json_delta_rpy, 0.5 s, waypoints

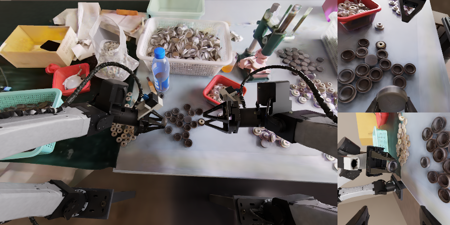R 256 -107 136, 7 95 -30, -2 -29 -96, 60. L 257 46 95, 5 -88 -47, -97 -15 18, 29. Camera 55 2 550, 47 4 -88, 4 -100 -2

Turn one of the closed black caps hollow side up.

{"right": {"position": {"x": 7.0, "y": 70.4, "z": -5.0}, "rotation": {"roll": 17.1, "pitch": 0.3, "yaw": 3.8}}, "left": {"position": {"x": 6.6, "y": -13.7, "z": 34.0}, "rotation": {"roll": -25.3, "pitch": -11.6, "yaw": -3.3}, "grip": 0.25}}
